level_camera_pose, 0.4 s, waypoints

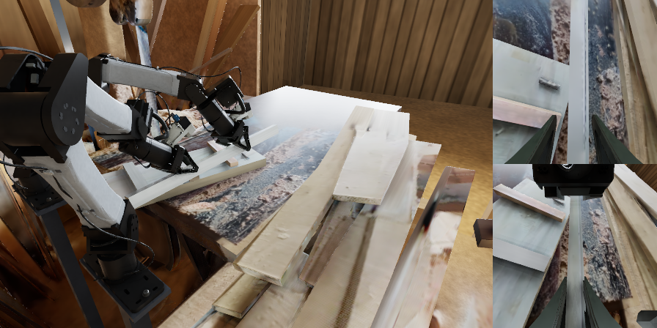R -147 378 666, 64 63 44, 71 -26 -66, 21. L -15 384 811, 52 82 25, 71 -26 -65, 50. Camera 485, 0 48 88, 100 0 0
R463595417564563544571474434021 L496596453552582525571474435050

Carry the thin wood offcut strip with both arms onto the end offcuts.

R462597416562565543572473436000 L496597452551583524572475435050
